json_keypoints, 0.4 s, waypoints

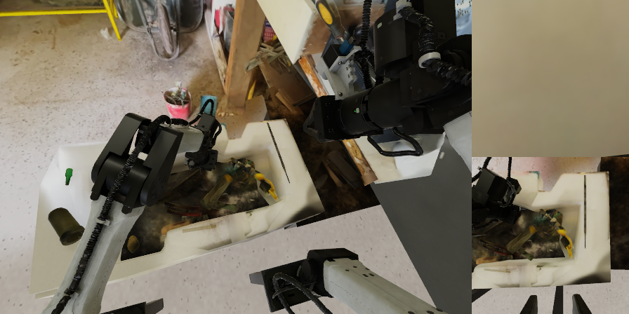R 257 -245 250, 46 8 -89, 1 -100 -9, 27. L 413 -55 -160, 13 -13 -98, -37 -93 8, 31. Camera 53 -6 572, 45 -20 -87, -23 -97 11
{"right": {"points": [202.4, -254.7, 356.5, 257.0, -221.3, 252.4, 257.4, -267.8, 248.1]}, "left": {"points": [397.1, -38.8, -42.4, 403.4, -78.4, -158.3, 422.3, -31.4, -162.2]}}

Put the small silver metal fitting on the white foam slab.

{"right": {"points": [202.4, -254.7, 356.5, 256.9, -220.7, 252.4, 257.3, -268.2, 248.0]}, "left": {"points": [402.1, -40.4, -54.8, 408.9, -79.7, -170.8, 427.2, -33.0, -174.6]}}
